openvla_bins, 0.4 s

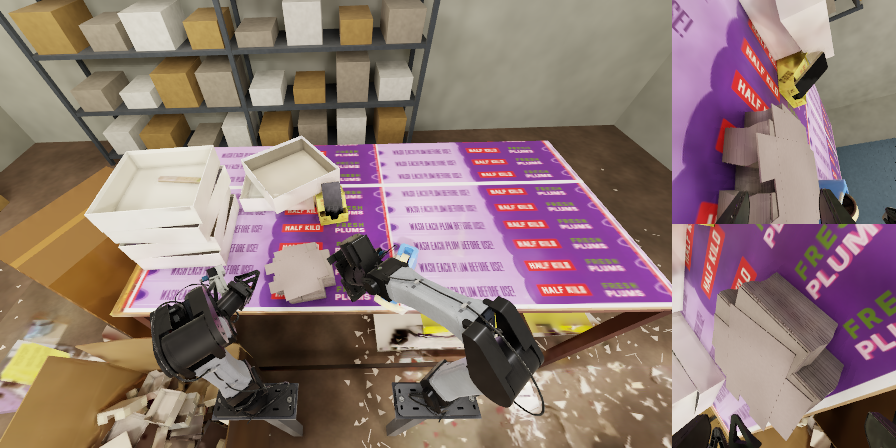R 13 143 822, -39 13 91, 50 86 10, 92. L -250 163 866, 44 -54 71, 38 -61 -70, 43. Camera 860, -2 -65 -76

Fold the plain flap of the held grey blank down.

124 124 125 136 119 134 140 136 133 125 119 114 108 121
